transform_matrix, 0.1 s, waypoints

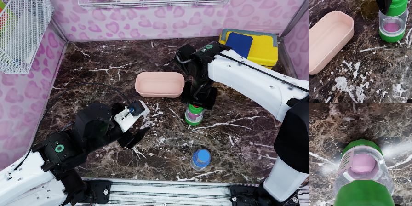R 285 -99 118, -2 -1 -100, -31 -95 1, 53. L 211 93 172, 57 -56 -59, -78 -59 -19, 81. Camera -4 -8 699, 46 9 -88, 4 -100 -8
right matrix: 0.952 -0.306 -0.022 0.285 -0.306 -0.952 -0.008 -0.099 -0.018 0.014 -1.000 0.118; gripper: 0.053
left matrix: 0.243 -0.782 0.574 0.211 -0.574 -0.593 -0.564 0.093 0.782 -0.192 -0.593 0.172; gripper: 0.081

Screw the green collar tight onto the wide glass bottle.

right matrix: 0.950 -0.311 -0.038 0.287 -0.312 -0.950 -0.012 -0.098 -0.032 0.023 -0.999 0.101; gripper: 0.011
left matrix: 0.244 -0.784 0.571 0.211 -0.572 -0.591 -0.568 0.093 0.783 -0.188 -0.593 0.172; gripper: 0.082
